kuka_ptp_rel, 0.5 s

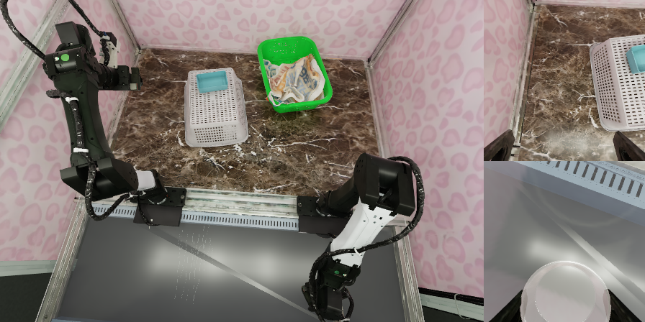R joints 166 87 33 -11 -16 -31, -297 -283 14, -46 -18 -87, -36 93 -1, 76. L joints 22 69 87 -72 11 15, 280 378 297, 56 3 -83, 6 -100 0, 96. Camera -191 -17 862, 38 3 -92, 7 -100 0

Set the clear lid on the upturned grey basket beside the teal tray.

R: PTP_REL {A1 -10.60, A2 -12.97, A3 12.03, A4 -24.02, A5 0.10, A6 0.80}
R: GRIP(71.5)
L: GRIP(96.8)
